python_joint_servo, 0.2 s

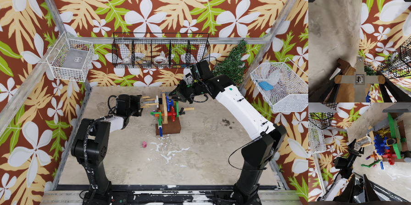R joints 29 107 116 -57 -24 56, 388 -7 311, 33 67 -67, -15 -66 -73, 19. L joints -11 106 57 24 16 -99, 494 159 139, 80 -44 -41, 47 4 88, 75. Camera -125 85 874, 64 -1 -77, -1 -100 0
right.servo_j([0.506, 1.861, 2.027, -0.988, -0.427, 0.979])
right.gripper.move(0.019)
left.servo_j([-0.185, 1.844, 0.993, 0.418, 0.271, -1.729])
left.gripper.move(0.075)

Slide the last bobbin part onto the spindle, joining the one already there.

right.gripper.move(0.018)
left.servo_j([-0.188, 1.851, 0.971, 0.473, 0.265, -1.730])
left.gripper.move(0.033)
